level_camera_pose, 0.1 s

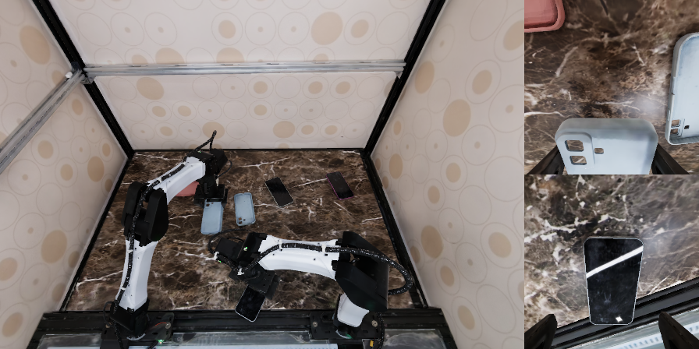R -24 810 237, 0 100 0, 89 0 -46, 94. L -188 820 527, 0 100 -4, 100 0 1, 74. Camera 885, 0 77 64, 100 0 0
R494702309500600500589500454094 L453705382500600496600500501074

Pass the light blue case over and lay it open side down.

R495703309501600500589499454094 L452705381500600495600500502062
